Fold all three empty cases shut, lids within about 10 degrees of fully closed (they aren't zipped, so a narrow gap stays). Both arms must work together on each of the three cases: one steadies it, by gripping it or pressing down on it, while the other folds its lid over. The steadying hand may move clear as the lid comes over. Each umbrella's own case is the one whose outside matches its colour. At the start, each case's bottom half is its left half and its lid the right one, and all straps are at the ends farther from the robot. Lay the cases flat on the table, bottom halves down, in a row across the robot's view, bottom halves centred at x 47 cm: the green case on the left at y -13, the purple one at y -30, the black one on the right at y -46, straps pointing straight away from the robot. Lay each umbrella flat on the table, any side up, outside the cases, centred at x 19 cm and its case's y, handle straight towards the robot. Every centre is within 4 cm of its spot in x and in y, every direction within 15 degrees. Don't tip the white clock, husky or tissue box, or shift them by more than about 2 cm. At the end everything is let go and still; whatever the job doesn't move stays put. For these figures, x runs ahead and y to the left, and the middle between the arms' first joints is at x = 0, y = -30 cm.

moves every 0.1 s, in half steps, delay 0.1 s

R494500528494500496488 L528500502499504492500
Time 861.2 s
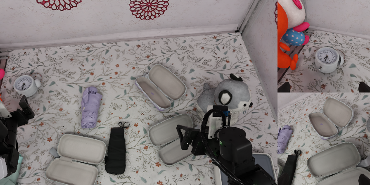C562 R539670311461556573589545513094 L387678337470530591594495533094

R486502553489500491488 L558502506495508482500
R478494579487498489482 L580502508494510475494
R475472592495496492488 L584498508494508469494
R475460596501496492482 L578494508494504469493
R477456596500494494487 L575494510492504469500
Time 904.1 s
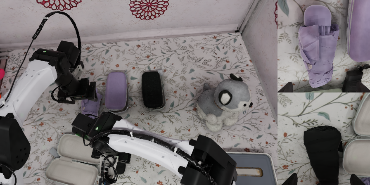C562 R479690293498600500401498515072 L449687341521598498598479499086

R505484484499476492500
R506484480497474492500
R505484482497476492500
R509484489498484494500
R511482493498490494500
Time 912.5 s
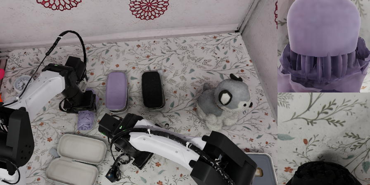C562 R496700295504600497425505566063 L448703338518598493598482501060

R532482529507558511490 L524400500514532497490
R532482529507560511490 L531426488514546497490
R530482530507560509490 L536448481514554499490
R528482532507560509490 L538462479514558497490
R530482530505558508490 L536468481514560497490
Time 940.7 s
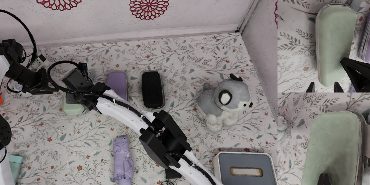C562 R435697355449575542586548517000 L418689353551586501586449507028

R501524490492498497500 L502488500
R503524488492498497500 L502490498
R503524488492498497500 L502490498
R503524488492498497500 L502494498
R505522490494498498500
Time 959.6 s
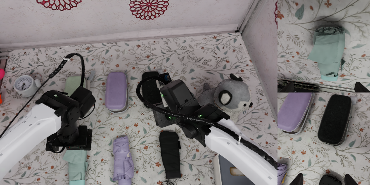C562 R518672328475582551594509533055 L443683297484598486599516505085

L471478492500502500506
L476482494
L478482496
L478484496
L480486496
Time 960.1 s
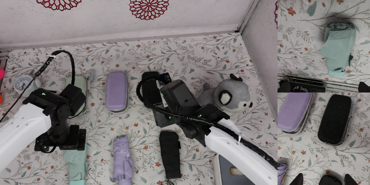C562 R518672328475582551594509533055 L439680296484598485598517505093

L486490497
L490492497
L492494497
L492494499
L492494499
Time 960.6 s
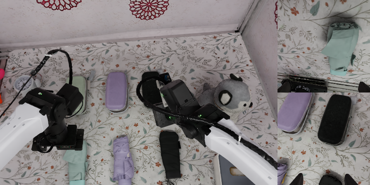C562 R518672328475582551594509533056 L437679296484598485598517505093

L494494498
L496498498
hold
hold
hold
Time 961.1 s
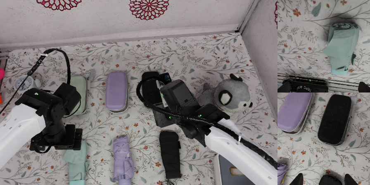C562 R518672328475582551594509533056 L436678296484598486599516504093

hold
hold
hold
hold
hold
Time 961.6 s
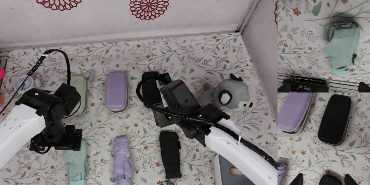C562 R518672328475582551594509533056 L436678295484598486599516504093

hold
hold
hold
hold
hold
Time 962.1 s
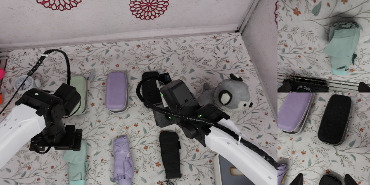C562 R518672328475582551594509533056 L436678295484598486599517504093

hold
hold
hold
hold
hold
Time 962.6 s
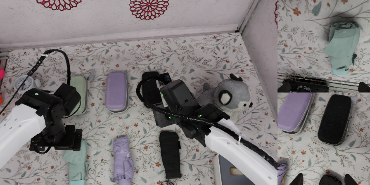C562 R518672328475582551594509533056 L436678295484598486599517504093

done
